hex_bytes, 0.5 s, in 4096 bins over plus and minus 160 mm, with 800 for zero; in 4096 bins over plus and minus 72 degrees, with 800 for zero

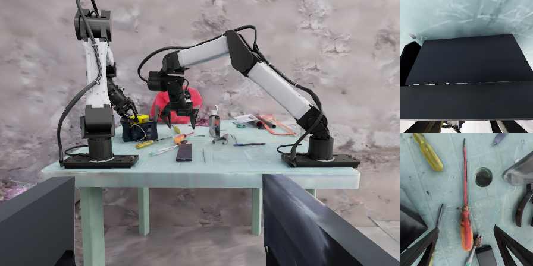R -72 174 929, 12 93 34, 96 -2 -28, 91. L -259 153 978, 61 78 11, -17 -1 99, 59. Camera 236, 0 21 98, 100 0 0

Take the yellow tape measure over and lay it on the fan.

7E97F88008008008000067E68377DC7F380281994F
